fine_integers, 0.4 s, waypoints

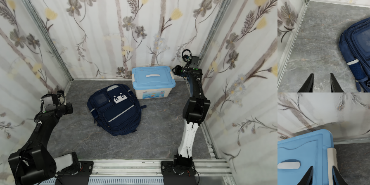R 608 -346 242, 76 33 -56, 9 -91 -41, 34. L 327 401 162, 68 13 -72, 19 -98 1, 30. Camera -134 -64 880, 63 -1 -77, 0 -100 1
60777,-34637,24172,-24566,1395,-11596,3366,32710,40086,16192,-28379,-2764,-11510,3027

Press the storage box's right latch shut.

60998,-34738,24732,-24449,1323,-11954,3528,32677,40097,16261,-28380,-2767,-11498,2996
